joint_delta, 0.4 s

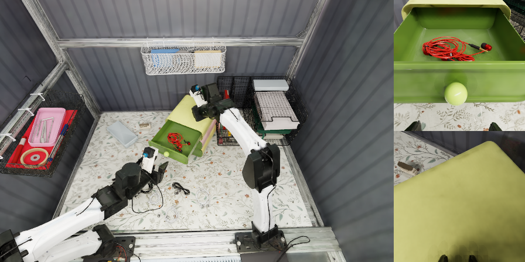R joints 21 117 117 -43 -9 -4, 511 -60 245, 60 42 -68, 53 -85 -6, 18. L joints -44 56 31 5 -14 -4, 275 95 201, 82 -47 -34, -50 -87 -1, 54. Camera -115 -48 877, 63 -2 -78, -3 -100 0

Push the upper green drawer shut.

R492468382658485463482 L500500500500500500501
